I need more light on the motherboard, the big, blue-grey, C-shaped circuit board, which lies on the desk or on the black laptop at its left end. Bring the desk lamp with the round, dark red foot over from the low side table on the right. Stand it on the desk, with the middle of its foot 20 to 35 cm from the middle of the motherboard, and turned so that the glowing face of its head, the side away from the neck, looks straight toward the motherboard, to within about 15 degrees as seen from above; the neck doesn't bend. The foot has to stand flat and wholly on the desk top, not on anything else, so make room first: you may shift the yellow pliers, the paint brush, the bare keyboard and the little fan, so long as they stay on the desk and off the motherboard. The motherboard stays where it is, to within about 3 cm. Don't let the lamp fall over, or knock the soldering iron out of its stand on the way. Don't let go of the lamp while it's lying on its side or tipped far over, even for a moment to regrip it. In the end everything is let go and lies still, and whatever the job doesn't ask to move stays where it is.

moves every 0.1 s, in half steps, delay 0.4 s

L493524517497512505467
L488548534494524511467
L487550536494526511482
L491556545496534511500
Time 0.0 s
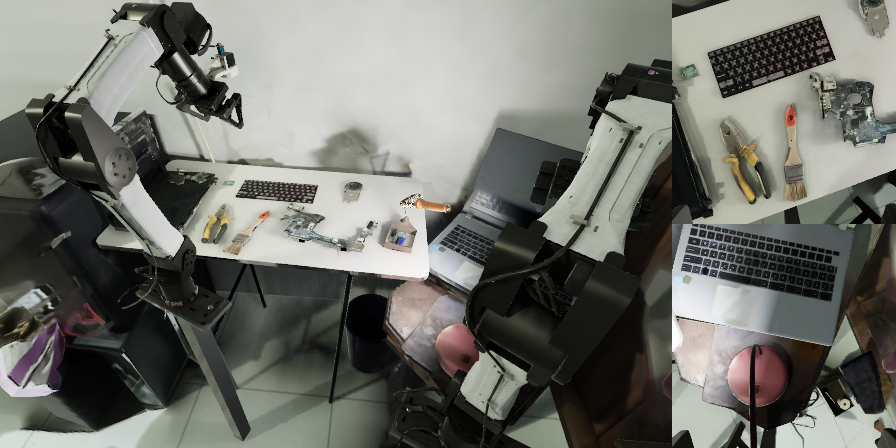C541 R593591361525588541587498451095 L434589443523588542589499454095

L492552548499542511500
L494540540501536507500
L492548544498540508500
L493554546497542510500
L494546540498536508500
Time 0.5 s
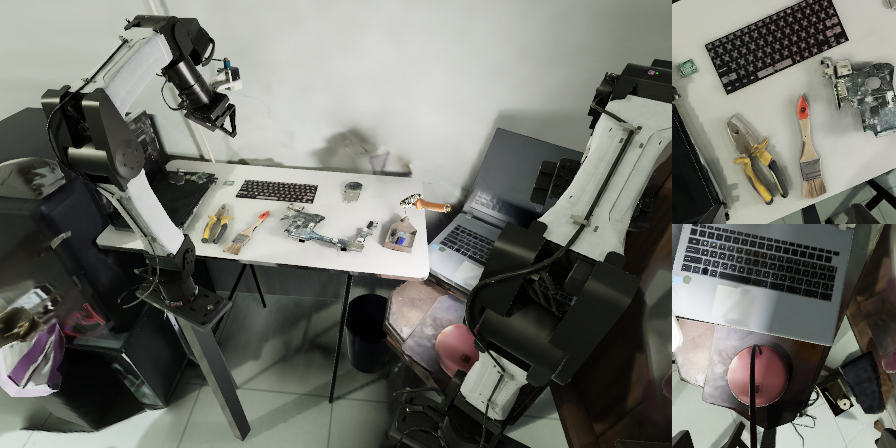C541 R593591361525588541587498451095 L431598448521591535584501445062

L493554542497538510500
L490556543497542510500
L491546536498536508500
L488554542495538509500
L488554543497540510500
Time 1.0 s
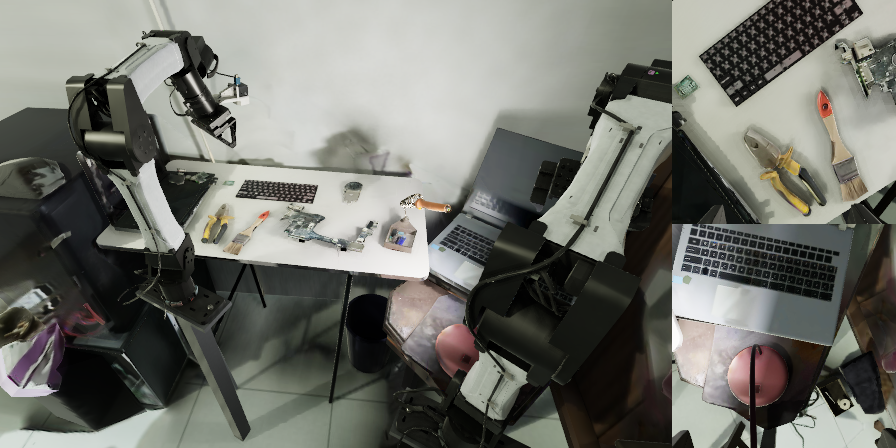C541 R593591361525588541587498451095 L429609457521594526571504430062

L488544539498534508500
L487544545500536509500
L484544550500540512500
L484534546501534510500
L478546547498536512500
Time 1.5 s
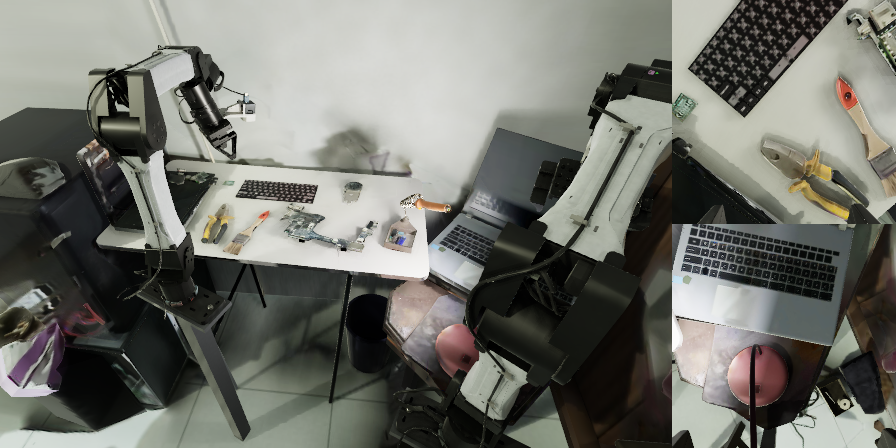C541 R593591361525588541587498451095 L426621464519597517554504416062

L477550546497538514500
L480540541498534512500
L477548542497536514500
L476550544494538515500
L479540539495532513500
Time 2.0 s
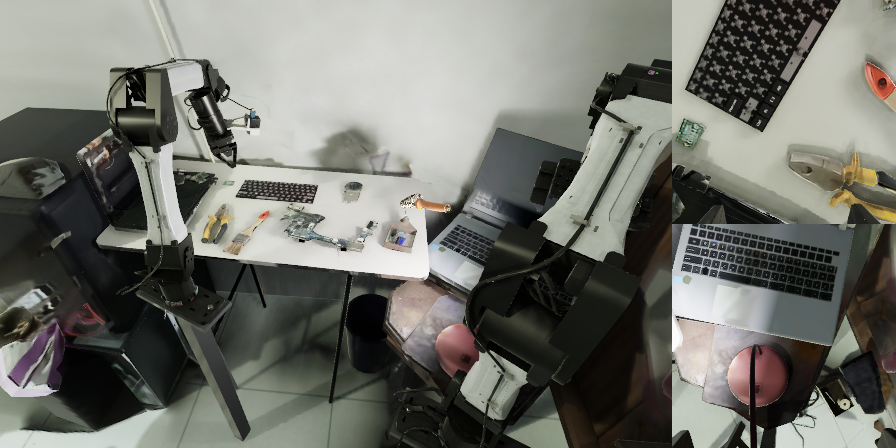C541 R593591361525588541587498451095 L424631472517598510536504407062

L476548535493534512500
L476546528492532514500
L475544532493532512500
L481532522492524510500
L482528515493522508500
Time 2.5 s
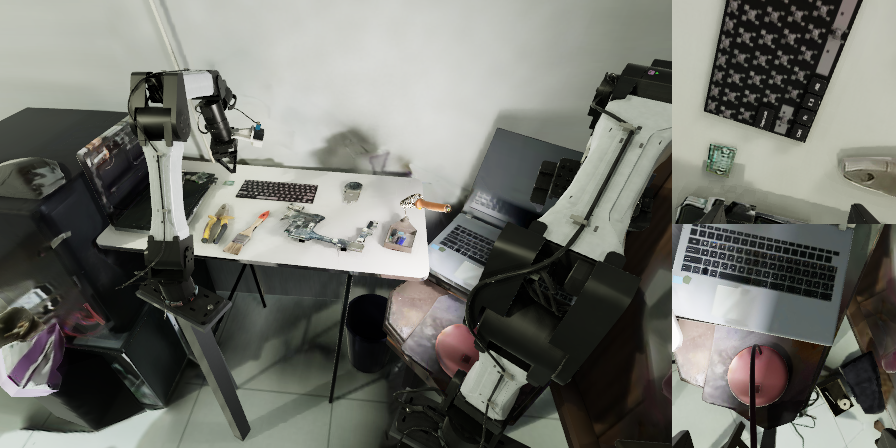C541 R593591361525588541587498451095 L421642482511599506516504401062

L483522511493518508500
L484520509493518508500
L484524507492514507500
L486522504490514506500
L487520502491512504500
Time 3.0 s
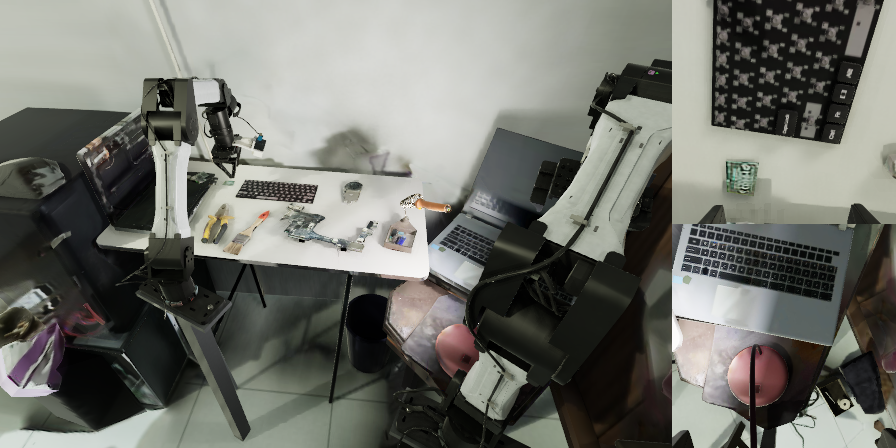C541 R593591361525588541587498451095 L419649488505600503500503400062

L488518500491512504500
L488518498491510504500
L488516498491508504500
L488512493489506503500
L490508490490504501500
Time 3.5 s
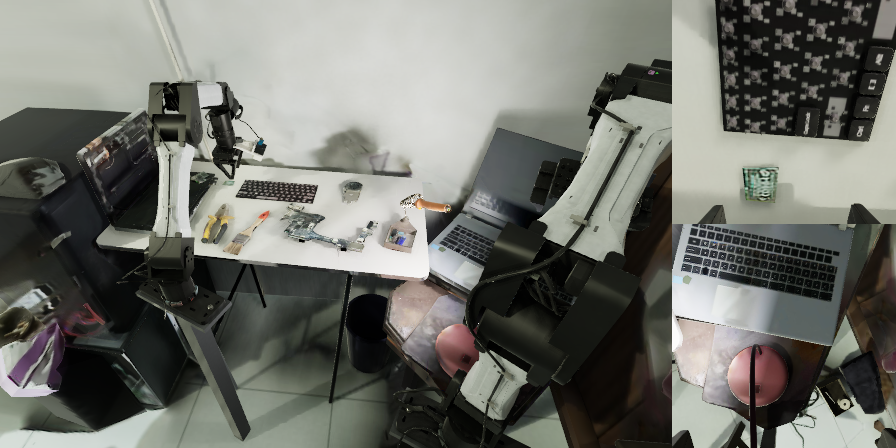C541 R593591361525588541587498451095 L418653491502600503492503400062

L492506486490504501500
L493506484490502501500
L493506484490502501500
L493506484490502501500
L494506485490502501500
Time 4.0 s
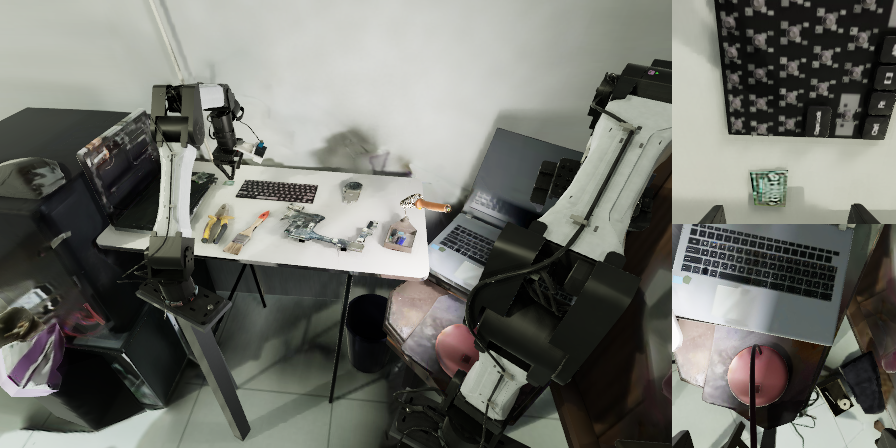C541 R593591361525588541587498451095 L417655493501600502489502401062

L494506485490502501500
L494504485491502500500
L494506485491502500500
L494506485491502500500
L494506485491502500500
L494506485491500500500
L494506485491500500500
L494506485491500500500
L494506485491500500500
L494506485491500500500
L495506488491500500500
L496504491493502501500
L498502495
L500498496
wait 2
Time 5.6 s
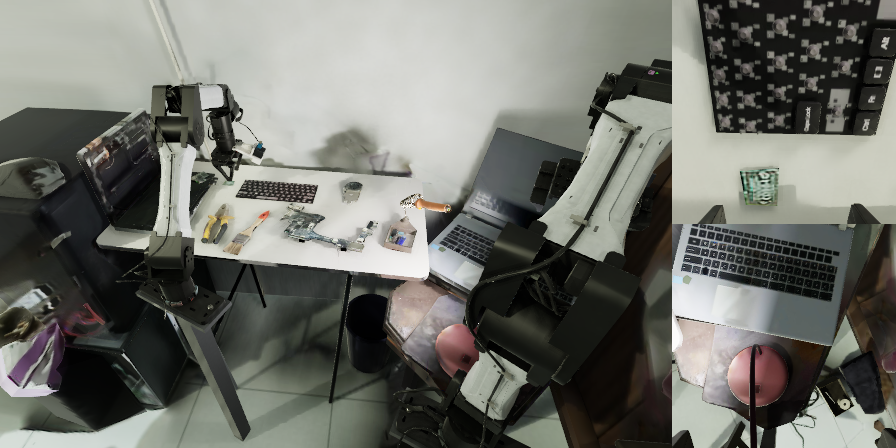C541 R593591361525588541587498451095 L416655492500600499489499401062

hold
hold
hold
hold
hold
hold
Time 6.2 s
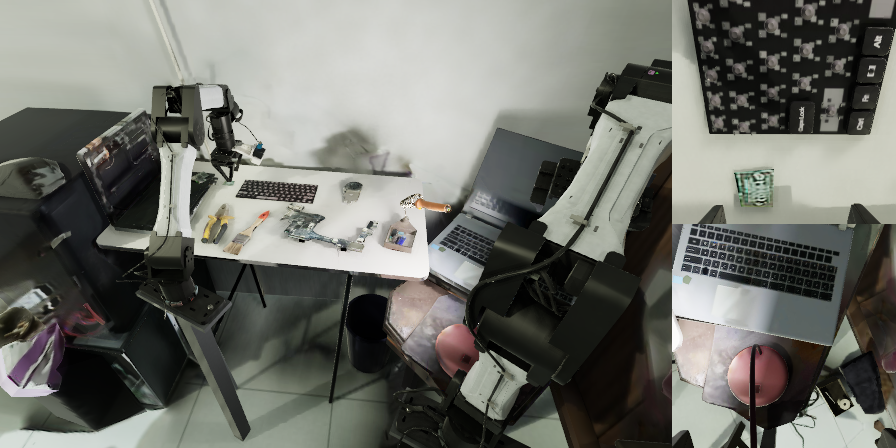C541 R593591361525588541587498451095 L416655491500600498488498401062

L500508500
L500514500
L500516500
L500522500
L501526498
L500528496
L502528496
L501528498
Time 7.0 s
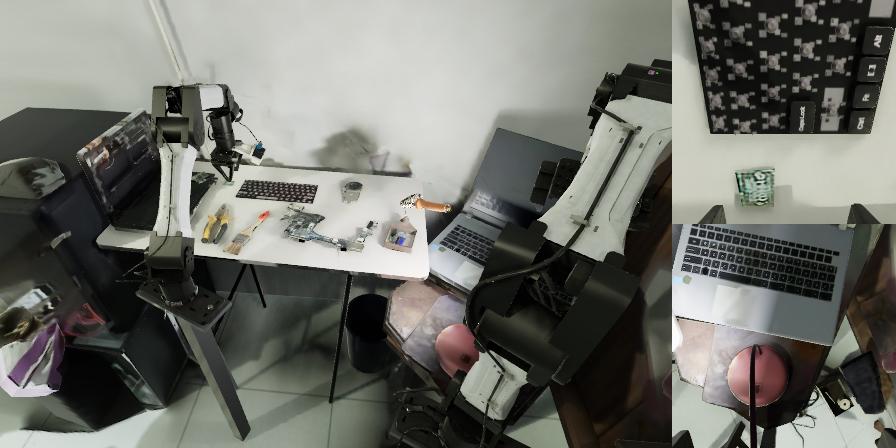C541 R593591361525588541587498451095 L416655491500600498488498401062

L501526498
L501528498
L501528498
L501526498
L500528500
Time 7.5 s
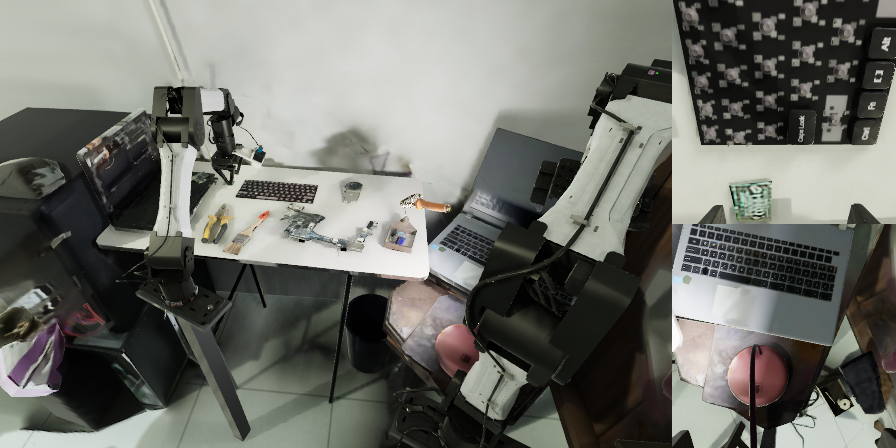C541 R593591361525588541587498451095 L416658491500600498488498401062

L501530498
L501528498
L501528498
L501528498
L501526498
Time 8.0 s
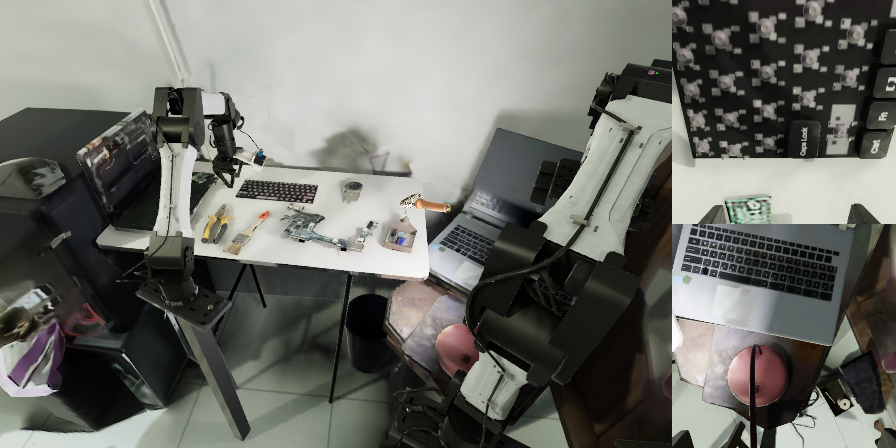C541 R593591361525588541587498451095 L416661491500600498488498401062

L499528497
L501528498
L502528496
L500528496
L500500500
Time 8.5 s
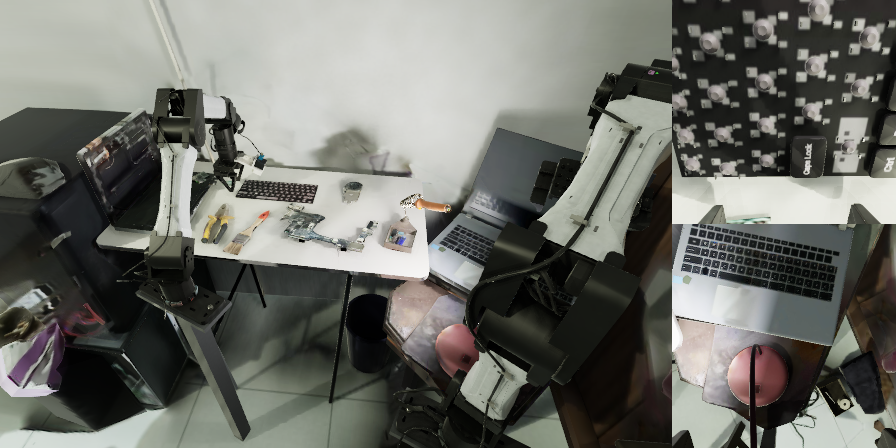C541 R593591361525588541587498451095 L416665491500600498488498401062

hold
L500498500
hold
L523502496
L546504491
L563504489
L578504486
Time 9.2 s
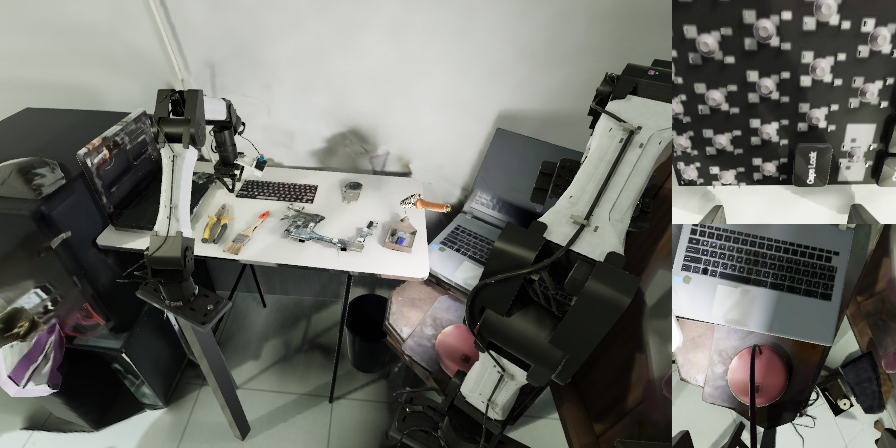C541 R593591361525588541587498451095 L416666491500600498488498401062

L581504485
L577504485501494498500
L574504486501492498500
L574504486501492498500
L576504487501492498500
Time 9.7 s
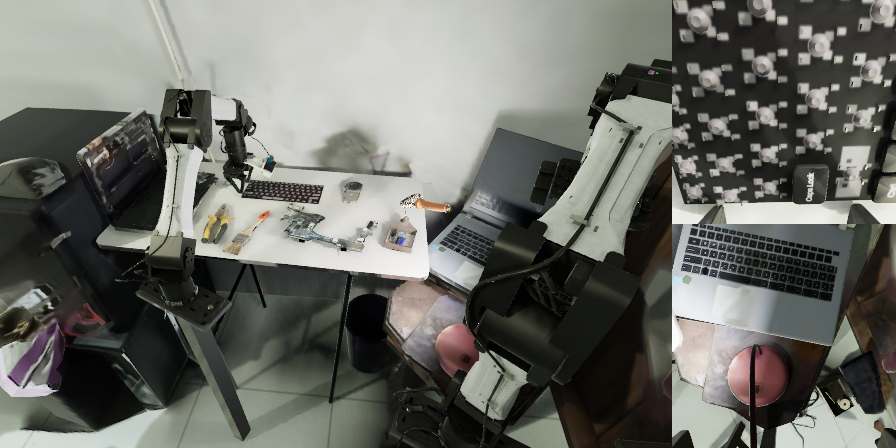C541 R593591361525588541587498451095 L425666490499600498485498401062

L577504490501492498500
L577504492502492496500
L578504491500492496500
L574502490499492497500
L568504489499492497500
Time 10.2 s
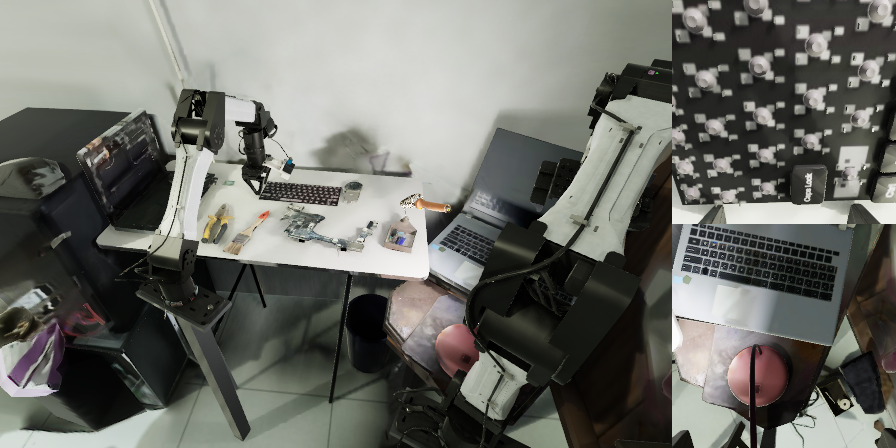C541 R593591361525588541587498451095 L437666488499600498485498401062

L558502491499492497500
L538504489497492496500
L532502492497494496500
L529502493497494496500
L532502492497496496500
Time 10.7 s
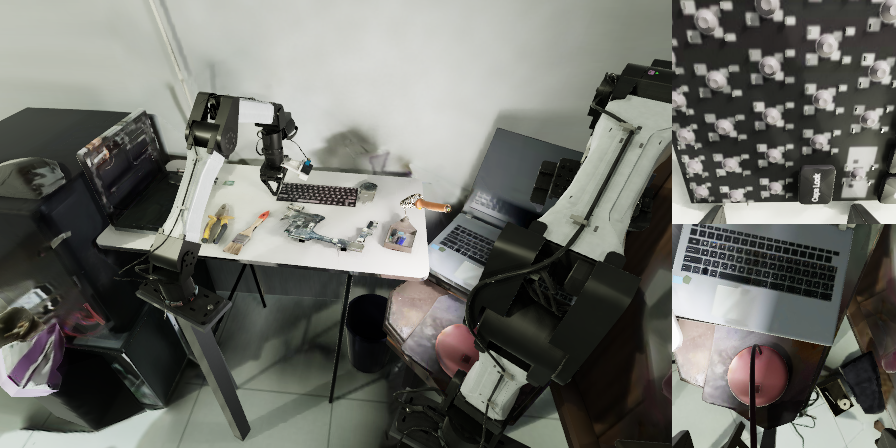C541 R593591361525588541587498451095 L452666487498600500485499401062

L536502493
L534504492
L533504493500496496500
L532504492500496496500
L526502494500496496500
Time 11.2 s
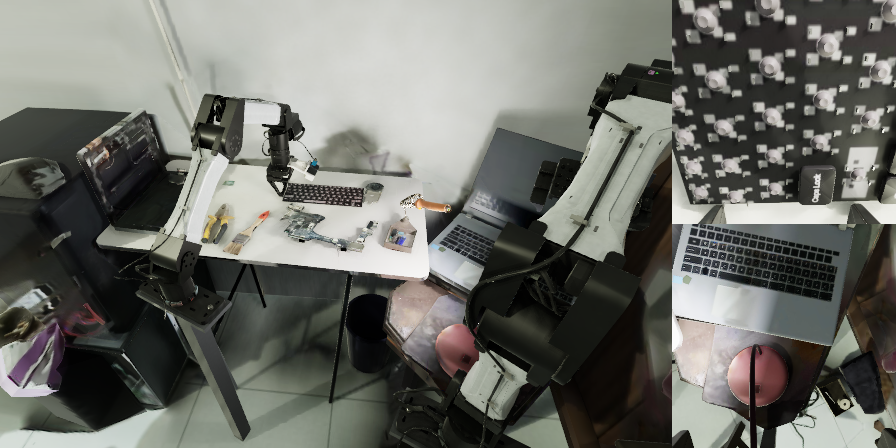C541 R593591361525588541587498451095 L456666486498600499486499401062

L521502495500496496500
L517504498500496496500
L515504497
L515504497
L515504497
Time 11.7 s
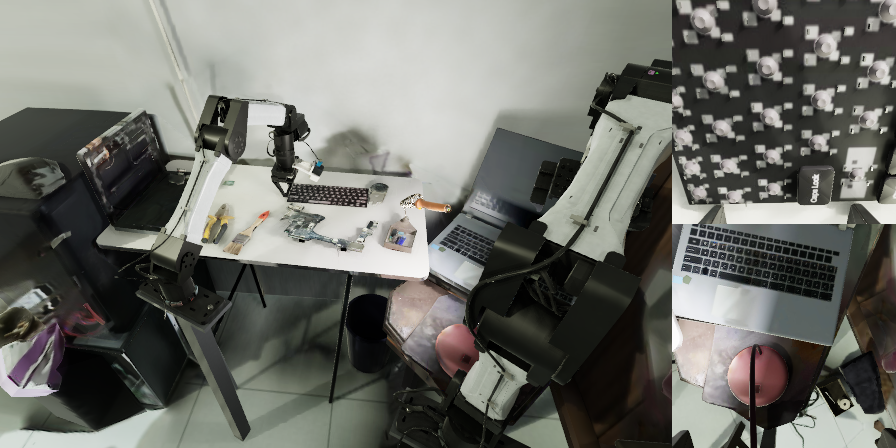C541 R593591361525588541587498451095 L459666486498600499486499401062

L515502497
L515502497
L514504499
L513504498
L512504500
L512504500
L512504500
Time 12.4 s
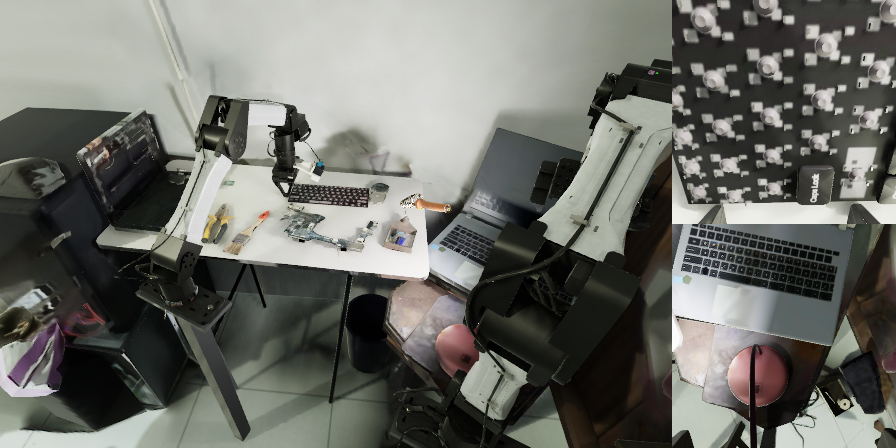C541 R593591361525588541587498451095 L460666486498600499487499401062

L512502500
L512504500
L512502500
L512502500
L512502500
L512502500
L510502499
L509502500
L506502501
L504502500
L502502501
hold
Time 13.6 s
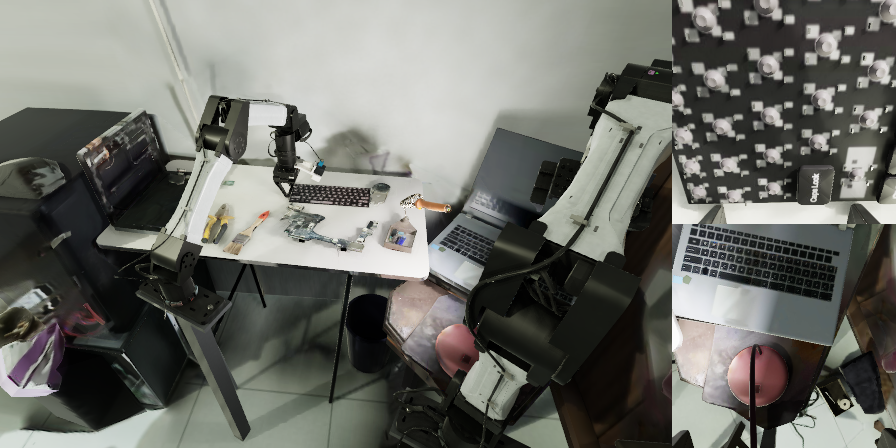C541 R593591361525588541587498451095 L461666485499600499488499401062

L499456502498500499504
L497410501
L507376483499504493500
L511364456498508487500
L517398420494514483500
L532412408499518477500
L540430408502522471500
